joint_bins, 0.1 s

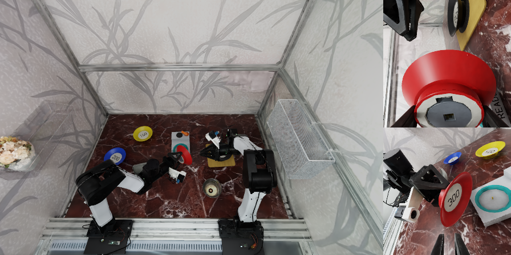R joints 2 108 69 -50 -74 -60, 327 -134 145, -2 96 -28, 88 -11 -46, 15. L joints -43 106 30 63 2 90, 323 -6 101, 68 -70 -22, -16 16 -97, 72. Camera -107 -85 905, 63 1 -78, 1 -100 -1

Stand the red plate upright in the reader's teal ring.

128 128 128 128 128 128 40 128 128 128 128 128 129 167
